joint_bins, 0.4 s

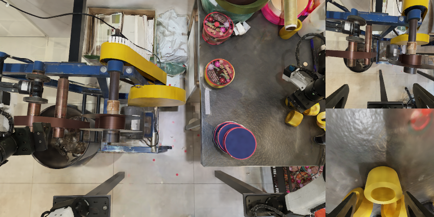R joints -11 120 102 -77 4 -44, 373 -432 43, -11 -5 -99, 55 -84 -2, 69. L joints 13 78 97 -85 7 10, 272 395 253, 43 -2 -90, 3 -100 3, 94. Camera 233 53 843, 14 0 -99, -1 -100 0

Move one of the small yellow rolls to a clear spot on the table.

128 129 124 131 128 128 126 128 128 128 128 128 128 255
